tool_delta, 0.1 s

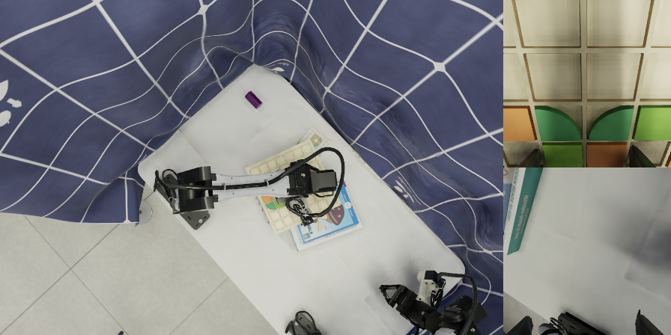R 396 1084 -220, -36 90 25, 71 44 -55, 73. L 112 1109 86, 0 100 1, -91 0 -41, 62. Camera 1234, 0 99 13, 100 0 0

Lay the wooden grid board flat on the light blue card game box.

R500500500500500500501 L566468498504503505495
